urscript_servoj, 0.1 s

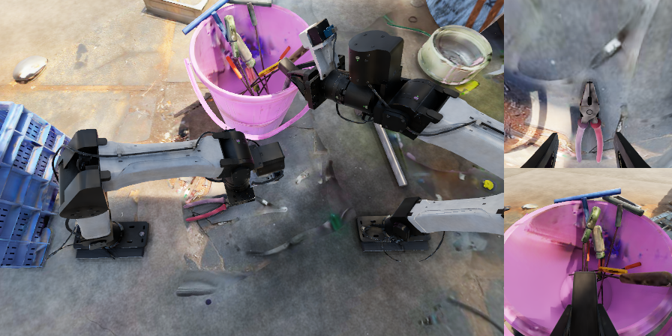R joints 47 76 69 -18 4 1, 304 -100 309, 68 61 -42, 67 -74 0, 24. L joints -74 115 92 -69 0 2, 102 39 80, -1 3 -100, -97 -23 0, 54. Camera -88 8 745, 36 -1 -93, -2 -100 0
servoj([0.8123, 1.3234, 1.2022, -0.3097, 0.0728, 0.0216]) # right
rq_move(190) # right
servoj([-1.2959, 2.0056, 1.6072, -1.1976, 0.0004, 0.0355]) # left
rq_move(110) # left

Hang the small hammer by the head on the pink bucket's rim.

servoj([0.8080, 1.3190, 1.1831, -0.3565, 0.0732, 0.0115]) # right
rq_move(255) # right
servoj([-1.2936, 2.0037, 1.6024, -1.2845, -0.0001, 0.0380]) # left
rq_move(108) # left
